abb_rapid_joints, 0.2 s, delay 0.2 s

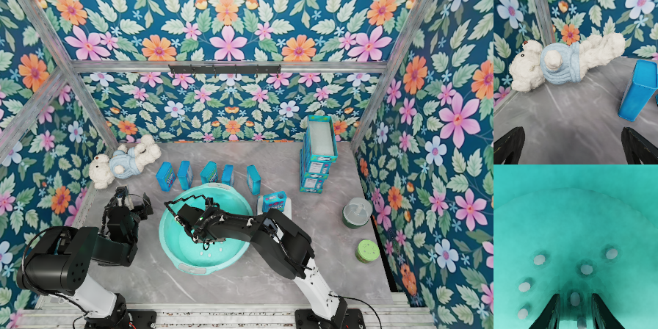R joints 59 124 89 -40 18 52, 284 58 18, 38 3 -93, 7 -100 0, 31. L joints -1 94 16 63 -17 -1, 378 350 106, 93 28 -24, 28 -96 -6, 94. Camera -112 -61 905, 63 -1 -78, -1 -100 0
T_ROB_R: MoveAbsJ [58.7,124.3,88.8,-40.1,18.2,52.1], vmax, fine, tool0;
T_ROB_R: g_MoveTo 31.4;
T_ROB_L: MoveAbsJ [-0.8,94.1,16.4,63.3,-17.5,-1.0], vmax, fine, tool0;
T_ROB_L: g_MoveTo 93.6;

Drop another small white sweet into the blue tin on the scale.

T_ROB_R: g_MoveTo 0.6;
